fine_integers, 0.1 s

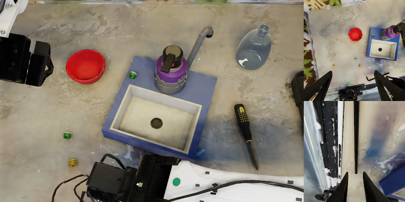R 88 -5 58, -1 -1 -100, 99 16 -1, 32. L 296 219 289, 43 -9 -90, -20 -98 0, 94. Camera 4 0 696, 48 0 -88, 0 -100 0
8785,-492,5804,20286,23944,-242,3181,29605,21936,28854,30040,-3056,6880,9440

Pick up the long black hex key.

8987,244,3982,20295,23974,-62,3164,29585,21950,28842,30044,-3054,6876,9440
